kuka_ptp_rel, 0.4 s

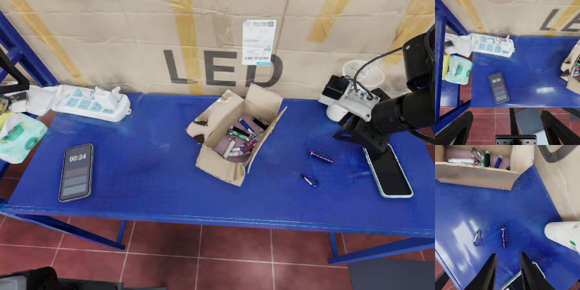R joints 3 86 67 -46 -16 -56, 346 -238 148, 37 31 -88, 85 -49 19, 32. L joints 13 77 100 -83 8 11, 281 354 322, 49 -1 -87, 0 -100 1, 92. Camera 49 -2 548, 52 5 -85, 6 -100 -3

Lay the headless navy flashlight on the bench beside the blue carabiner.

R: PTP_REL {A1 -0.04, A2 -0.07, A3 -0.29, A4 0.25, A5 0.00, A6 0.10}
R: GRIP(31.9)
